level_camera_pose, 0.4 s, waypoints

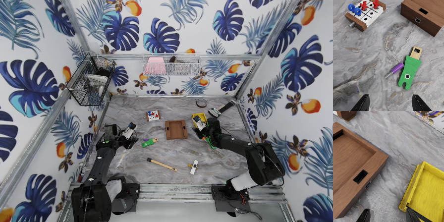R 206 810 513, -41 59 69, 77 -18 61, 42. L -200 774 417, 44 68 58, 77 5 -64, 50. Camera 907, 0 78 63, 100 0 0
R551703378459559569577482561042 L450694354544568558577505436050

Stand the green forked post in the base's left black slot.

R533703375445570544547482587042 L452694350551571549570500428050
